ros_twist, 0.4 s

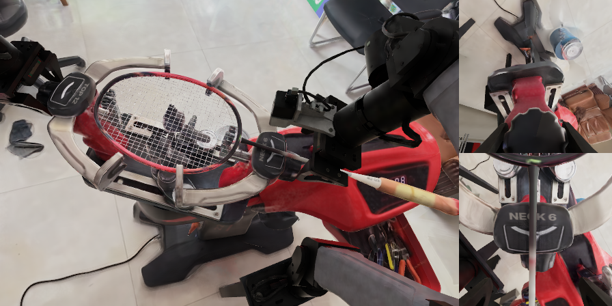R 187 -270 1093, 17 21 -96, 84 -55 3, 92. L 450 121 1022, -8 -37 -93, 82 -55 15, 59. Camera 47 -6 1479, 39 -30 -87, -34 -92 17

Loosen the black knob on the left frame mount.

right_twist: {linear: {x: -0.007, y: 0.000, z: -0.099}, angular: {x: 0.28, y: 0.43, z: 0.00}}
right_gripper: {position: 0.092}
left_twist: {linear: {x: 0.000, y: 0.000, z: 0.000}, angular: {x: 0.00, y: 0.00, z: 0.00}}
left_gripper: {position: 0.048}
